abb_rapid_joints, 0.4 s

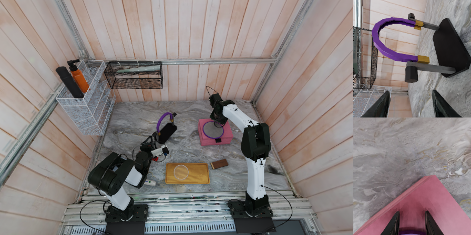R joints 15 125 108 -55 20 47, 495 -232 108, 37 -26 -89, -58 -82 0, 34. L joints -24 96 10 78 -15 73, 346 194 114, 98 -16 -14, -18 -23 -96, 57. Camera -115 59 895, 63 -1 -78, -3 -100 -1
T_ROB_R: MoveAbsJ [14.9,124.7,108.3,-55.0,20.3,47.0], vmax, fine, tool0;
T_ROB_R: g_MoveTo 34.1;
T_ROB_L: MoveAbsJ [-24.5,95.9,10.4,77.6,-15.0,73.2], vmax, fine, tool0;
T_ROB_L: g_MoveTo 57.0;

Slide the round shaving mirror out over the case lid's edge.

T_ROB_R: MoveAbsJ [19.1,120.1,100.0,-54.7,19.4,50.2], vmax, fine, tool0;
T_ROB_R: g_MoveTo 33.2;
T_ROB_L: g_MoveTo 55.9;
